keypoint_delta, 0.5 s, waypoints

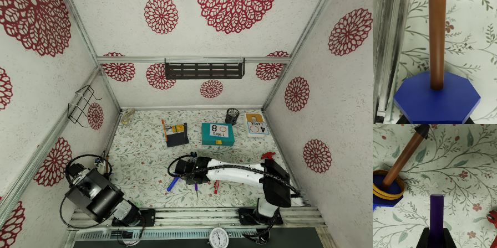R 44 785 293, -2 96 28, 100 0 9, 12. L -445 851 302, -6 93 37, 99 0 17, 44. Camera 885, 0 77 64, 100 0 0

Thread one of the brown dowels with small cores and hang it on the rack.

R500500500512500501488500499 L504508498503505490495504487
